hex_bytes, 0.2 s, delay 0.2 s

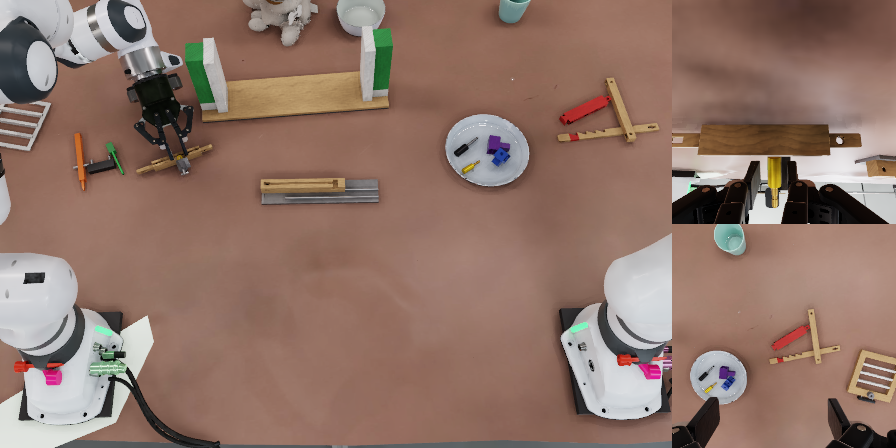R 546 782 867, 0 100 -4, 100 0 -5, 89. L -362 1188 714, 31 57 -76, 92 1 38, 27. Camera 1232, -1 91 41, 100 1 0

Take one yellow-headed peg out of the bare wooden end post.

8008008008008008000008057FE802804816800FFF
